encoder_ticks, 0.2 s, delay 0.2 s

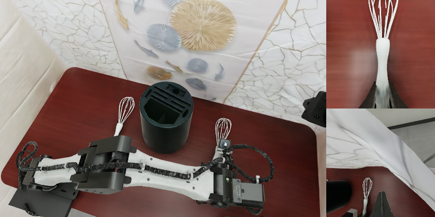R joints -15 68 72 -53 -22 -3, 317 -334 269, 68 20 -71, 2 -97 -25, 0. L joints -81 142 117 -54 -33 -78, 173 -182 26, 56 -6 -82, -2 -100 6, 17. Camera -28 -64 717, 46 13 -88, 27 -96 0
1874,2827,2863,1444,1800,2015,0,1130,3664,3375,1430,1672,1161,17

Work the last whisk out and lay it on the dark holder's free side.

1874,2827,2863,1444,1800,2015,0,1129,3685,3373,1403,1658,1156,14
